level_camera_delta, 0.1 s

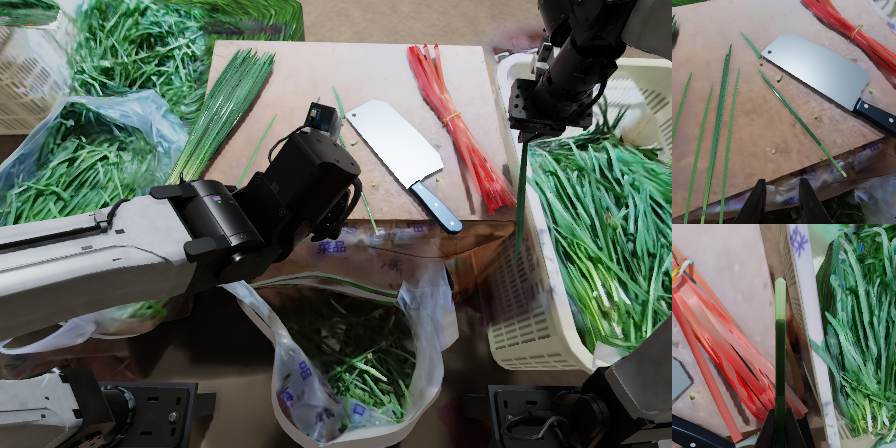R 304 464 362, 9 99 11, 97 -6 -22, 7. L -16 443 257, 25 69 68, 94 -1 -33, 25. Camera 561, 0 91 41, 100 0 0

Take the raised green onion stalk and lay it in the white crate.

R535494500498488503498 L484503509499501500501
